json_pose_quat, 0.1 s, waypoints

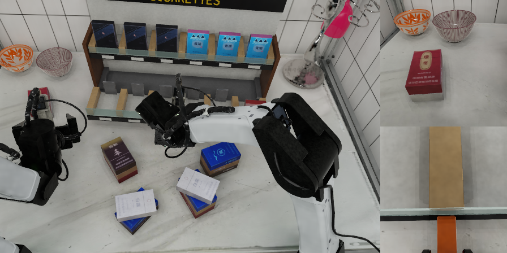R 374 -18 48, 61 -6 -79, -10 -100 0, 24. L 375 312 102, 92 28 -29, 26 -96 -10, 92. Camera -120 3 742, 59 -7 -80, -5 -100 5
{"right": {"position": [0.374, -0.018, 0.048], "rotation": [0.015, 0.946, -0.046, 0.322], "gripper": 0.024}, "left": {"position": [0.375, 0.312, 0.102], "rotation": [0.118, -0.799, -0.078, -0.585], "gripper": 0.092}}

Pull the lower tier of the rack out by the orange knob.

{"right": {"position": [0.372, -0.018, 0.050], "rotation": [0.014, 0.946, -0.041, 0.320], "gripper": 0.040}}
